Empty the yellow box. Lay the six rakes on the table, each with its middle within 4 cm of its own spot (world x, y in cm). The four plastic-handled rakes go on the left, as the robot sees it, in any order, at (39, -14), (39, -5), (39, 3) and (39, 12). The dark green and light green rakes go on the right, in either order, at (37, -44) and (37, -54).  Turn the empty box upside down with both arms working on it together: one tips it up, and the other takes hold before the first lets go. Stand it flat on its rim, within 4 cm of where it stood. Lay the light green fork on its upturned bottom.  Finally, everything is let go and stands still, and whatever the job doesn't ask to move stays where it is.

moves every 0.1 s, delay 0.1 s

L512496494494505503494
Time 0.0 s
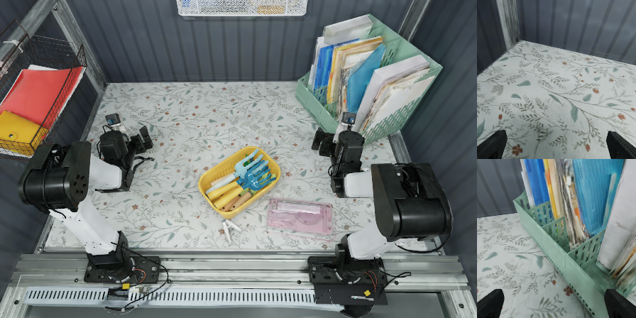C556 R571684396511532594599507486091 L405690406486531594598489519091

L525492489488510505494
L541484481481516509488
L552481477476521512491
L556486474470524514487
L555497468465524515491
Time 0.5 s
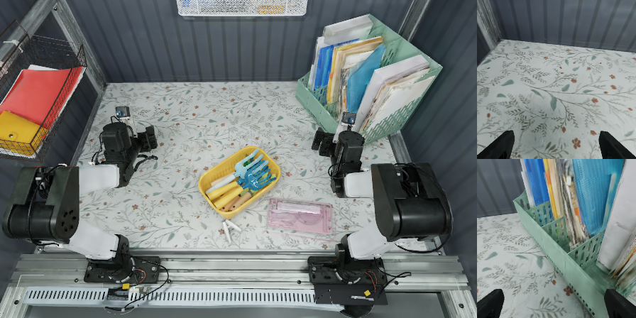C556 R571684396511532594599507486091 L420679401499543590600499501073

L554508462461524516487
L553512456460524517491
L556511452461524518489
L559510450462523518493
L560514448462523519489
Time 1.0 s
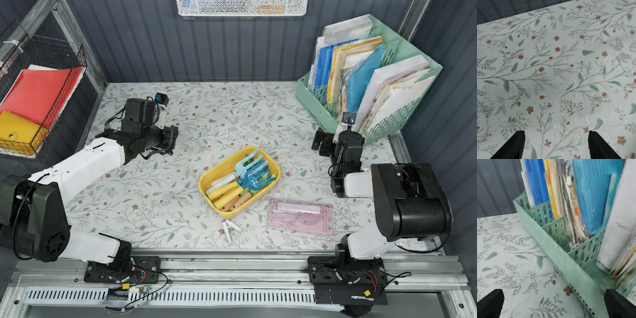C556 R571684396511532594599507486091 L444676392515572568595510469056

L557515446464522520492
L554514446465521520489
L553511447466520520493
L553508449467520519490
L553506448467520519493
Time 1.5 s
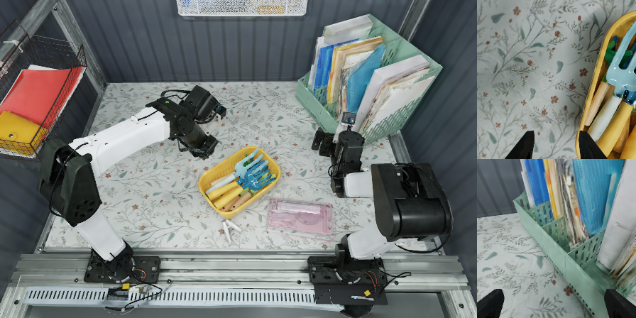C556 R571684396511532594599507486091 L474679376513594530575511435039

L544510450471516516493
L535514452475512514500
L521518458482505511500
L516519466488501508500
L507512477493499505500
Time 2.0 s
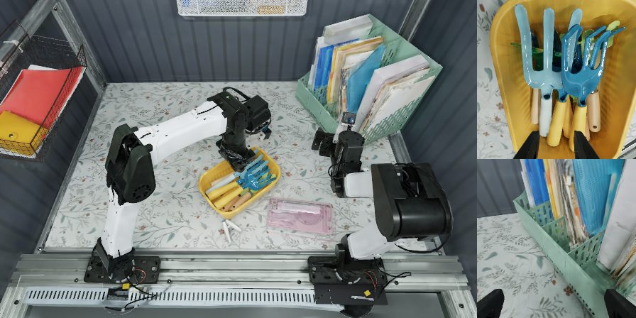C556 R571684396511532594599507486091 L496686362501600503559502419031

L501504486495498503500
L497500493497498502500
L496500494497498502500
L495500494497498503500
L495499495497499503500
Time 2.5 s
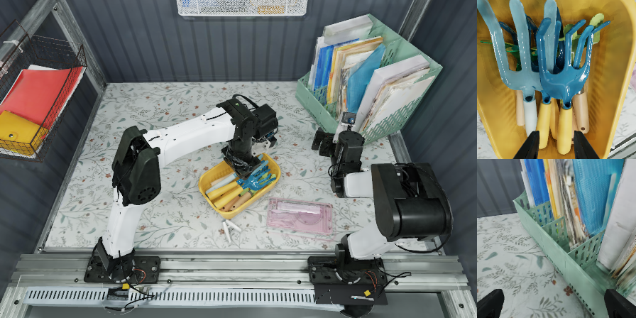C556 R571684396511532594599507486091 L498687359501600502559501419031

L495500495497499503500
L495499495497499502500
L495499495497499503500
L495499494497499503500
L495499494497499503500
L495500495497499503500
L495500495497499503500
L495499495497499503500
L495499495497499503500
L495500495497499503500
L495500495497499503500
L495499495497499503500
L495499495497499503500
L495500495497499503500
L495499495497499503500
L495499495497499503500
L495499495497499503500
L495499495497499503500
L495499495497499503500
L495500495497499502500
L496500496
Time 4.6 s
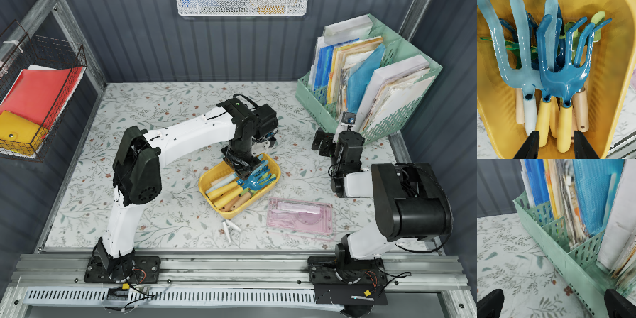C556 R571684396511532594599507486091 L497687359499600500560501420031

L497500497
L498500498
L499500498
hold
L496507493503501496500
L493513486507501491500
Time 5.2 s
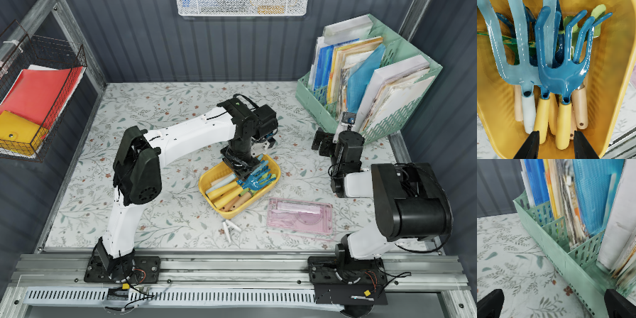C556 R571684396511532594599507486091 L496688358499600499560500420031

L491518482511502487500
L499511487516502480500
L512509498515502480500
L516513505512501484500
L517516510508500489500
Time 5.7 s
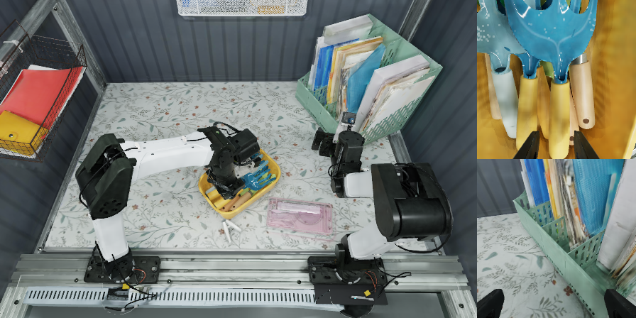C556 R571684396511532594599507486091 L489698350508599506559500419031

L514518508506500492500
L510516506505500494500
L508517504504501496500
L506517502502501497500
L505517502
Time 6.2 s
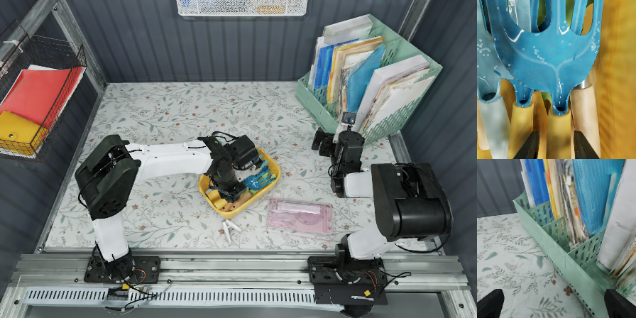C556 R571684396511532594599507486091 L491704351513599510559500419031

L504512501
L503510500
L501510500501501499470
L500510499501501500470
L500508499501501500482
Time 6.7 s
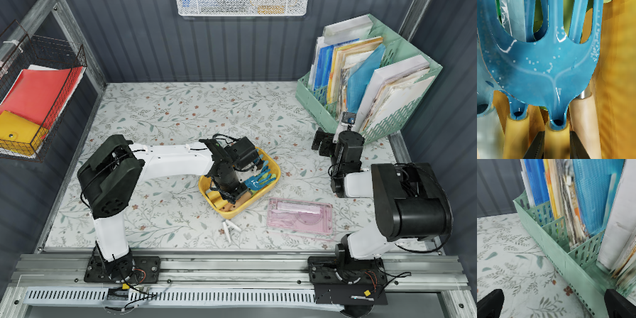C556 R571684396511532594599507486091 L492705352515598510559499419019

L499508499501501500482
L499508499501501500482
L500499500
L501490500
L502479501
L503468502
L503456502
L501448500
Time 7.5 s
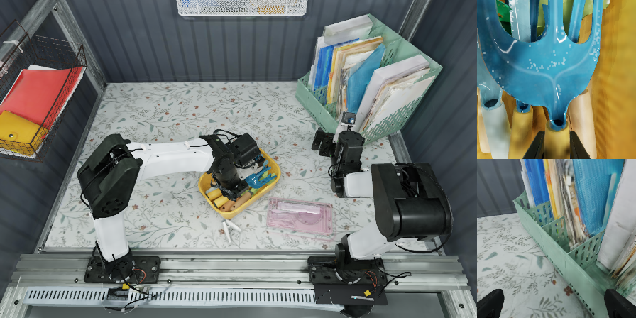C556 R571684396511532594599507486091 L493700352514599509559499419019

L500447499
L498450498
L496465496
L495479495
L496488495
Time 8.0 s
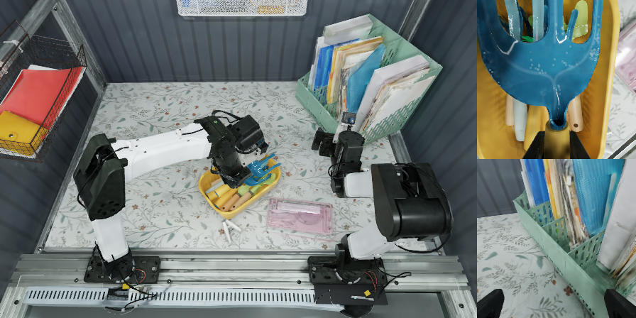C556 R571684396511532594599507486091 L494687353514599510559499419019

L498489497
L500488499502501498490
L501488500503501497490
L502488500503501497490
L502488501503501497490
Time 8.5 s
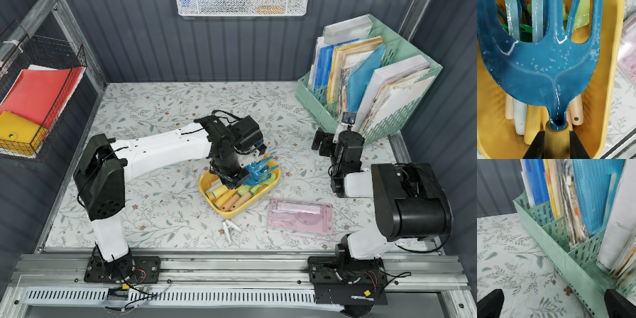C556 R571684396511532594599507486091 L493687352512599508559499419019

L503488501503501497490
L503488501503501497490
L503487501503501497490
L503488501504501496490
L503488501504501496490
L503488501503501496490
L503488501503501497490
L503488501503501497490
L503488502504501496490
L503488501504501496490
L503489501504501496490
L503489501503501497490
L503489501503501497490
L503489501503501497490
L503488501504501496490
L503488501504501496490
L503489501504501496490
L490489508503495495490
L476490515502490495490
L455491526500481493490
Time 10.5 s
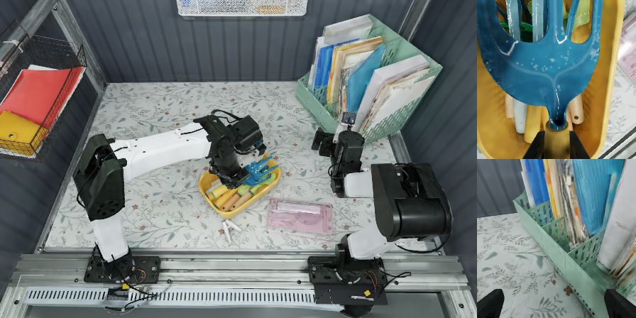C556 R571684396511532594599507486091 L490687353512599508561499421019

L440492537500474492490
L433493540500471491490
L435494539500471490490
L437495538500472490490
L438496538500473490490
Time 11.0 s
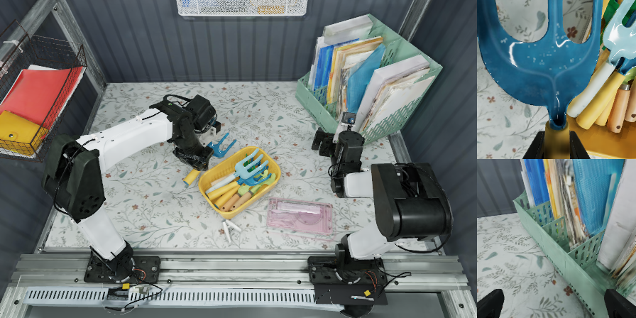C556 R571684396511532594599507486091 L462687369514599509587492452019

L438496538500473491490
L438496537500473491490
L446507534500475492490
L453517533500477492490
L473532523501486494490
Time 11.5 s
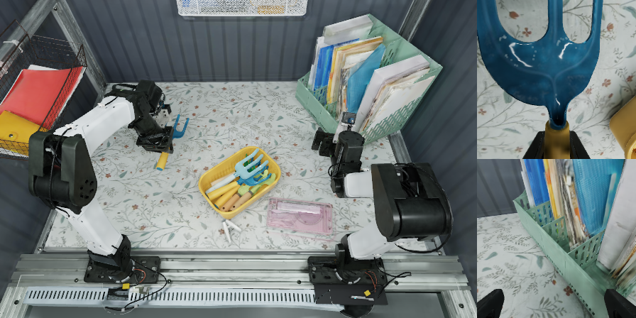C556 R571684396511532594599507486091 L436690383518598511598483490019

L488542516502494496490
L499546509503499497490
L503546508504501497490
L503535510506501498490
L503524511507501498490
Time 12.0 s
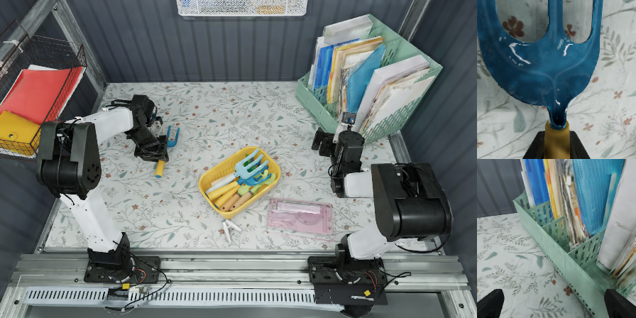C556 R571684396511532594599507486091 L432708384519598508598481497019

L503517511507501499490
L502516509506501499490
L502513506504501499490
L501511504503501499490
L501511504503501499514
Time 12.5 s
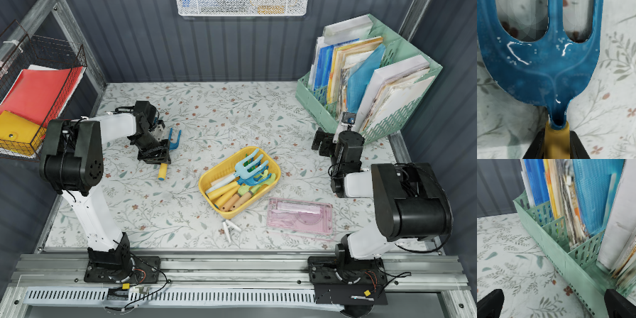C556 R571684396511532594599507486091 L433711386520597511598481497019

L501511504503501499514
L502511504503501499512
L497513504503500502500
L497513504503500502500
L497513504503501502500
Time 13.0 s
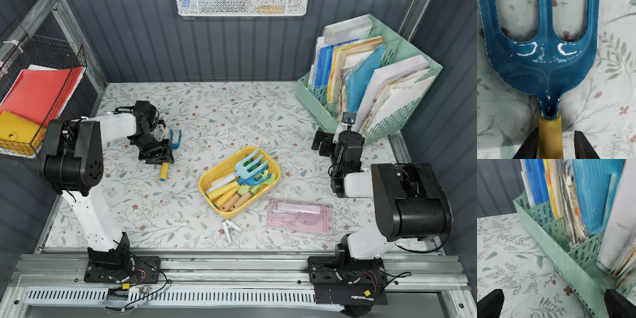C556 R571684396511532594599507486091 L434710386523597511597478496031

L495499502503501502500
L492485500503501502500
L488464497503500502500
L484443495504500502500
L491427492504504502500
L500425487504508503500
L524447479500520507500
L544469473496530510500
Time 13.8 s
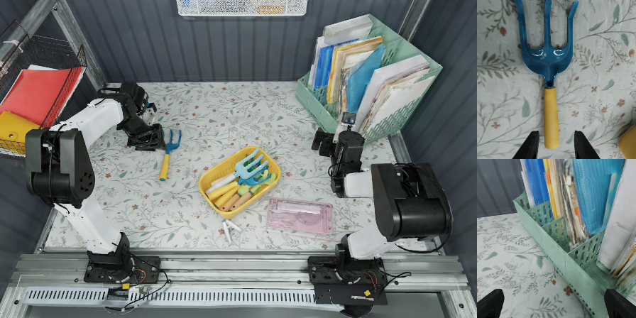C556 R571684396511532594599507486091 L432689387522596516598479493031

L562485472495538512500
L565491475496540513500
L563495479497539514500
L562496481498539514500
L561494483499539514496
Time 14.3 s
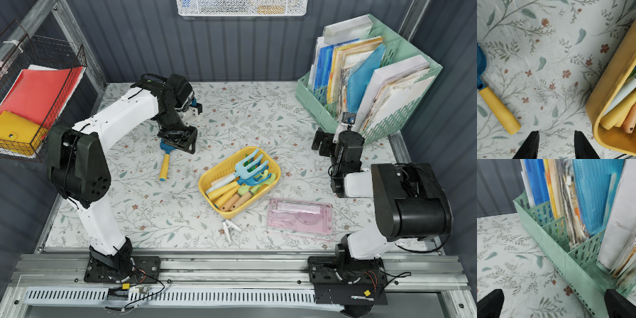C556 R571684396511532594599507486091 L463682377514599503582490444031

L561494483499539514500
L554500484499533513500
L547506483499527512500
L533515484498517509500
L525520487499509507500
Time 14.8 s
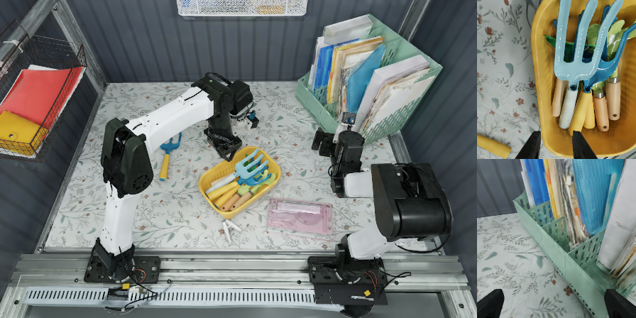C556 R571684396511532594599507486091 L488682371504600499556497417028

L511514493500504505500
L504506498501502503500
L499499503
L499497503
L498498503
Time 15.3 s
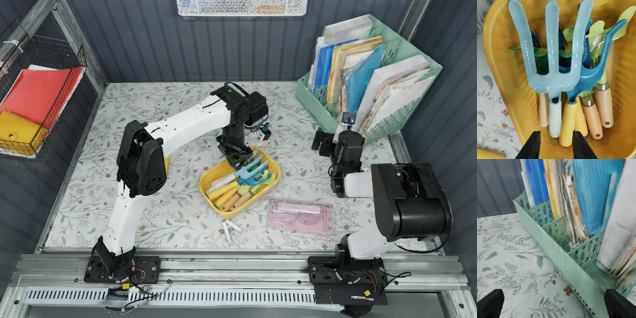C556 R571684396511532594599507486091 L493687368499600497551498414028

L498498503
L498498503
L499498503
L499498503
L499498502
L499498502
L499499502
L499499502
L498499501
L499499501
L499499501
L499499501
L498499501
L498499501
L499499501
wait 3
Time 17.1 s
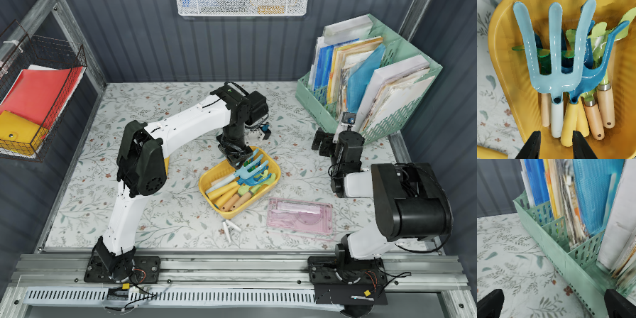C556 R571684396511532594599507486091 L492687368499600498550499414028

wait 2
L497505500504500495500
L495511498506500491500
L493516497510500485500
L499512502515501477500
L506510509516501476500
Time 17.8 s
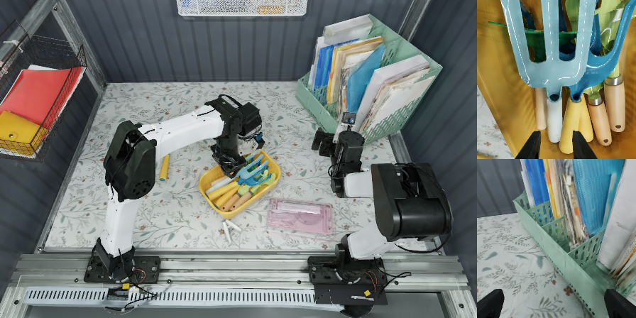C556 R571684396511532594599507486091 L486695363502600501551500414028

L512509513515502477500
L518513515511502482500
L516517513508502487500
L514515511506502490500
L511514508504502492500
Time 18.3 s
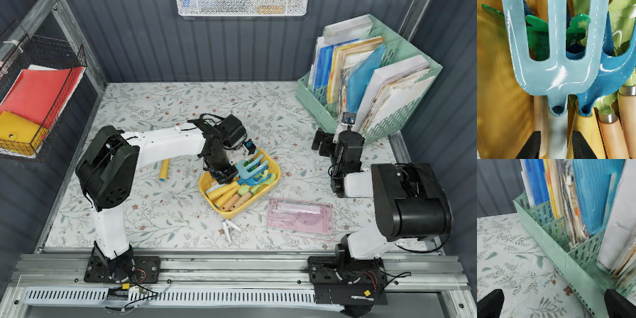C556 R571684396511532594599507486091 L487702365517598511551501414028

L508515505503502494500
L506517503501502496500
L504519501500502497500
L503520500499502497500
L502516498499502498500
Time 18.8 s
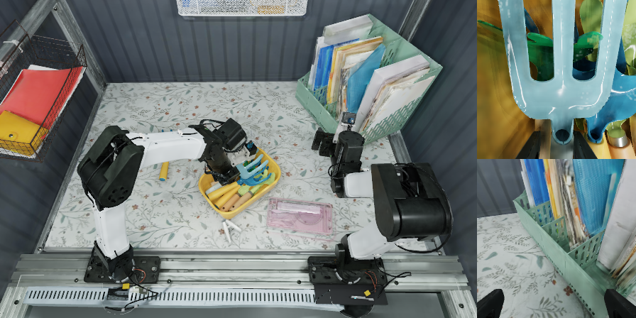C556 R571684396511532594599507486091 L488706367520597514552502414028

L501514497499502498500
L501514495498502499472
L500514495498502499472
L498514496498502500482
L498514496498502500482
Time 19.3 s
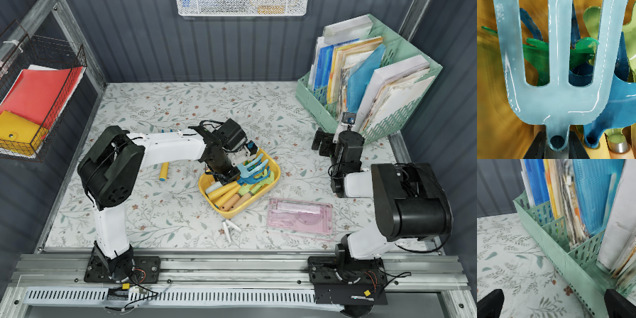C556 R571684396511532594599507486091 L489706367522596514551501414019

L498514496498502500482
L497504496
L497494497
L497482497
L498469499
L498454499
L498442499
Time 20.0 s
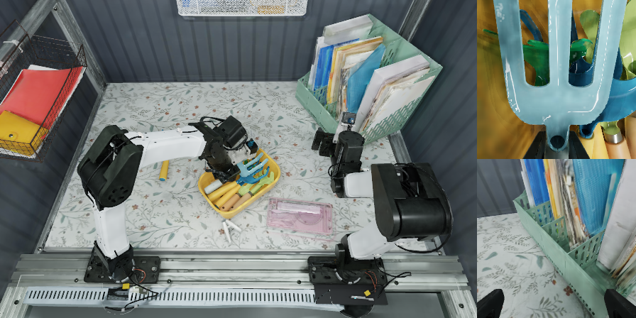C556 R571684396511532594599507486091 L489701367520597512551500414019

L498442498
L498446497
L496466495
L495482494
L496491495
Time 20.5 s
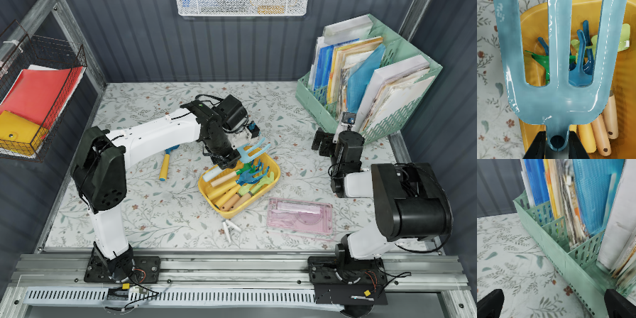C556 R571684396511532594599507486091 L489686368521597512551500414019

L498491498
L500490500501501497490
L501490501502501497490
L502490501502501497490
L502490502502501497490
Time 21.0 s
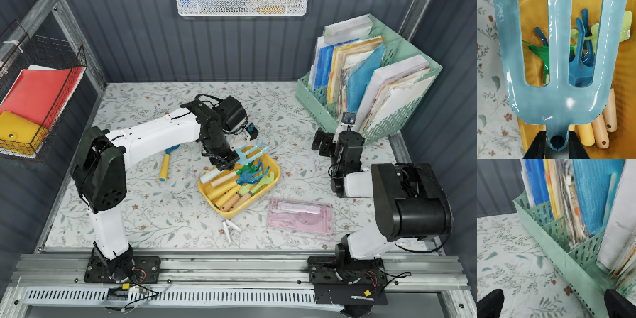C556 R571684396511532594599507486091 L488686366519598511551500414019

L502490502502501496490
L503490502503501496490
L503489503503501496490
L503489503503501496490
L503490502503501496490
L503490502503501496490
L503490502502501496490
L503490502503501496490
L503490502503501496490
L503490502503501496490
L503489502503501496490
L503490502503501496490
L503490502502501496490
L503492502502501497490
L503492502502501497490
L503492502502501497490
L502492502502501497490
L488493506501495497490
L474493511500489498490
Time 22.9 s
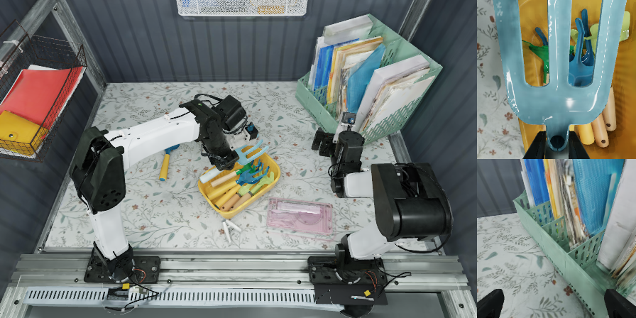C556 R571684396511532594599507486091 L488686367519598511551500414019

L450494517498480499490
L434497519496473500490
L424500519495469501490
L422501517494467502490
L423501516494467502490
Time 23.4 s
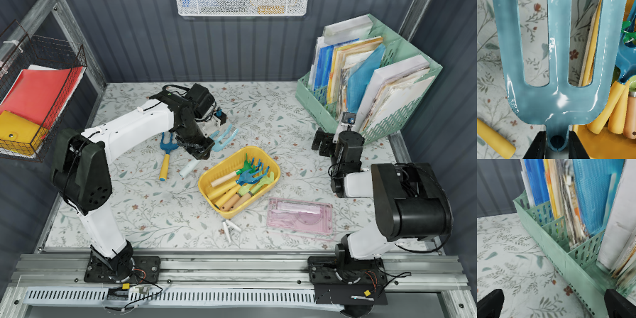C556 R571684396511532594599507486091 L463684377514598513577497437019

L424502515494467503490
L423502514493467503490
L423502514493467503490
L424502516493467503490
L425504519493467503490
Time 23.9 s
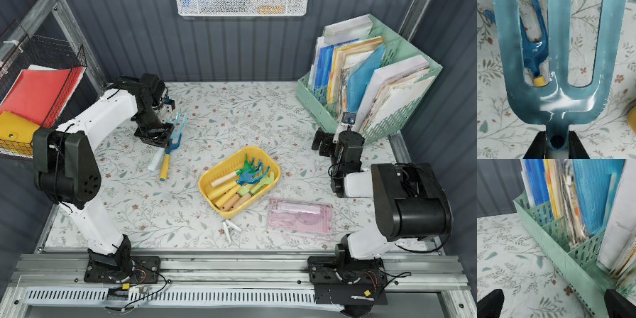C556 R571684396511532594599507486091 L431684386506599511598497478019

L436517516492471503490
L445528511493475503490
L467542504494485502490
L483550503497492501490
L495553502499497501490
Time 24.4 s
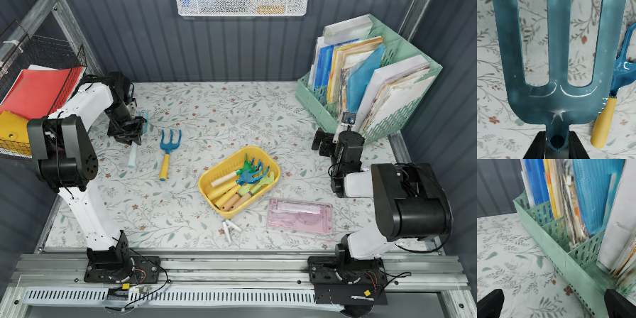C556 R571684396511532594599507486091 L411694391500600505600500508019

L498552503
L499541506
L498532507
L498526506
L499525503
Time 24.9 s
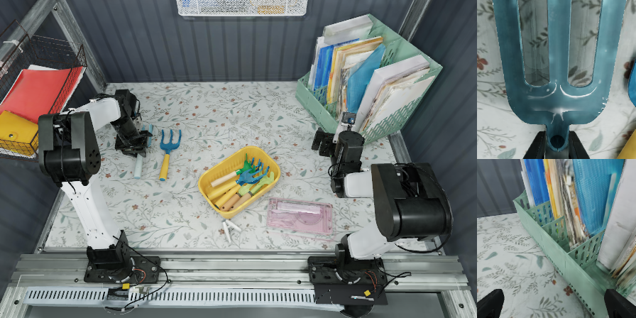C556 R571684396511532594599507486091 L411707391500600504600500508019

L499520501
L499515499
L499510499499499500514
L499509497499499500514
L500509496498499500512
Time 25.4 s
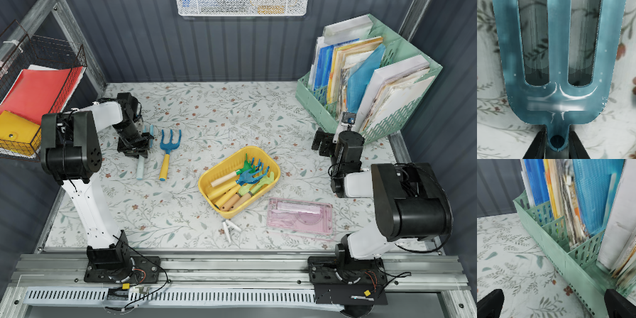C556 R571684396511532594599507486091 L411711393500600506600500509031

L500509496
L500509495
L500509495
L500495495
L500481494
L500460493
L500441494
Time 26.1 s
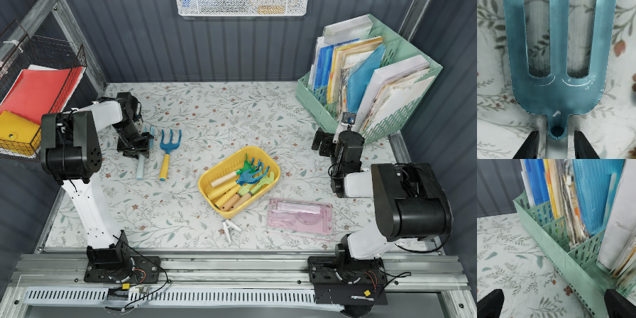C556 R571684396511532594599507486091 L411709392500600505600500509031

L511432489500504500500
L522433482499508500500
L545455471495520501500
L565475466493530502500
L576490463492537502500
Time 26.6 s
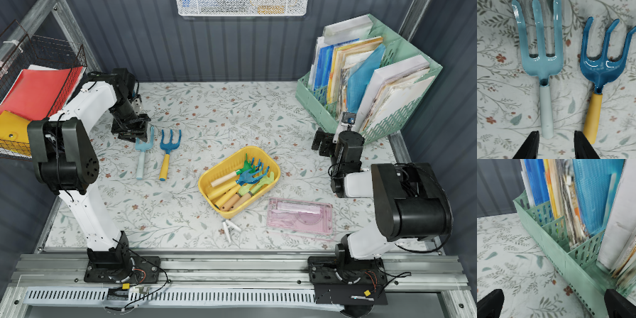C556 R571684396511532594599507486091 L422685390501600508600500494031

L577494465494539502500
L574495466495539502500
L572494467496539502500
L573493469497539502500
L574492473497540502500
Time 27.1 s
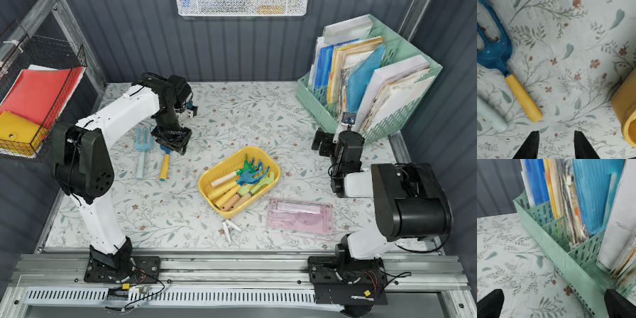C556 R571684396511532594599507486091 L455683377501600503583501444031

L574496474496540502500
L573501473495539504500
L563508474495532504500
L555513476495526504500
L540520480495515503500
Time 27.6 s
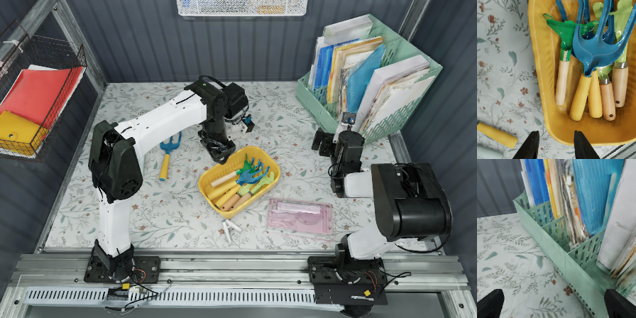C556 R571684396511532594599507486091 L484681368501600503551502414031

L532525484496508503500
L517520489497503502500
L510512496
L506506500
L504505500
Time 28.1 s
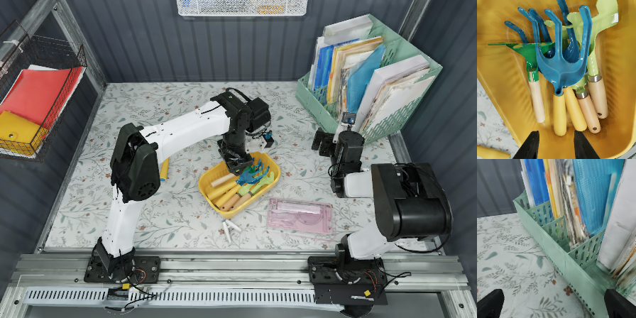C556 R571684396511532594599507486091 L493686363498600500541501409031

L503505500
L503505499
L503505499
L503505499
L503505499
L503505499
L503505499
L503505499
L502505499
L502504499
L502503499
L501503498
L501502498
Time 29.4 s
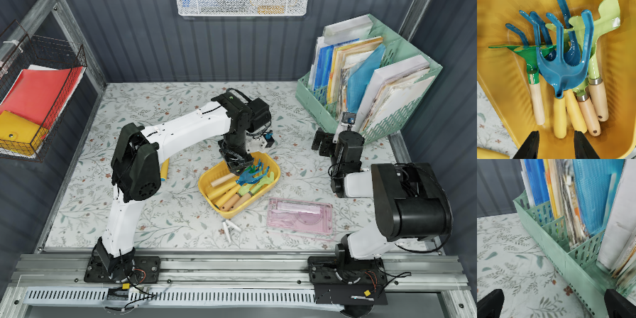C556 R571684396511532594599507486091 L493687364499600500542501409031

L501502498
L501502498
L501502498
L501502498
L501502498
L501502498
L501502498
L501502499
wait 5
L491510496502499495500
L483520492504498491500
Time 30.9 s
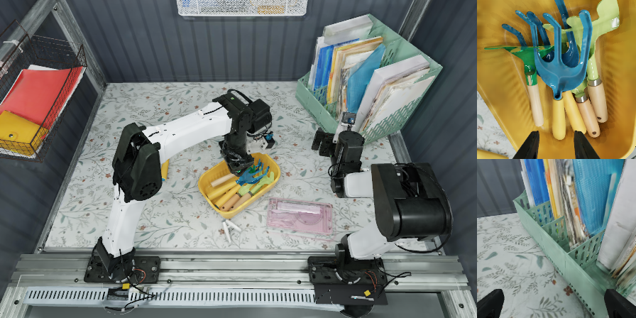C556 R571684396511532594599507486091 L494689363499600499542500409031

L477527490507497487500
L484520498511496481500
L497515510512497482500
L506516515511498486500
L512515516508500490500
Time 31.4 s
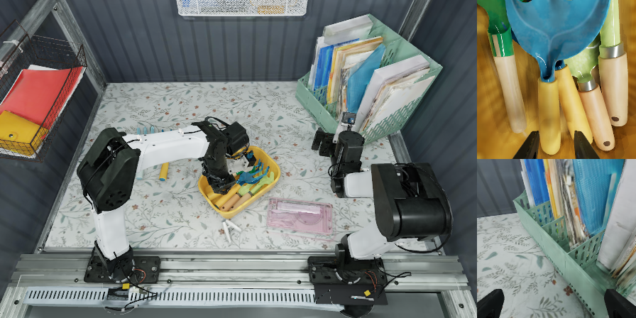C556 R571684396511532594599507486091 L483703356508600502545498411031

L508515512506500493500
L504514508504500496500
L501516506502500498500
L500520504
L499524502
